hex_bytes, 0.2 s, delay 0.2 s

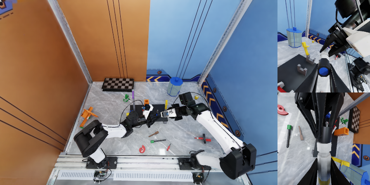R 192 703 398, -54 78 31, -17 -46 87, 28. L 121 699 379, 95 5 32, 32 -30 -90, 26. Camera 897, -1 77 64, 100 1 0

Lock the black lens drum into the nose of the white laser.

7FA7FE801800800800FFF7C980E81A7FF804808FFF
